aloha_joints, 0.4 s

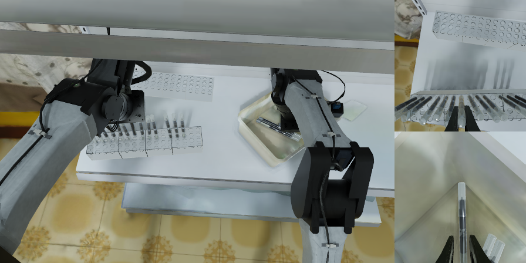R joints 3 148 129 -66 30 97, 519 -285 22, 11 -49 -87, -99 5 -15, 21. L joints -12 106 91 -46 -11 -16, 456 167 159, 50 9 -86, 13 -99 -3, 9. Camera 120 -18 711, 46 3 -89, 6 -100 0
[-0.208, 1.848, 1.582, -0.804, -0.194, -0.277, 0.10, 0.057, 2.580, 2.260, -1.159, 0.518, 1.685, 0.23]

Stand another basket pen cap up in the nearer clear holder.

[-0.208, 1.848, 1.582, -0.804, -0.194, -0.277, 0.01, 0.057, 2.597, 2.261, -1.161, 0.520, 1.685, 0.23]
